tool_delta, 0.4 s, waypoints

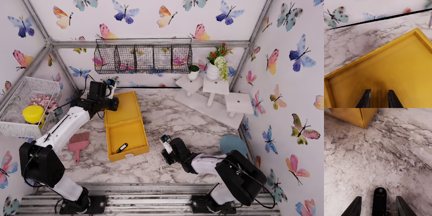R 23 857 375, -47 70 54, 75 -1 66, 45. L -251 657 564, 18 70 70, 97 0 -25, 21. Camera 893, 0 78 62, 100 0 0

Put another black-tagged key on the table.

R626499396541501462501 L472499509500489500499
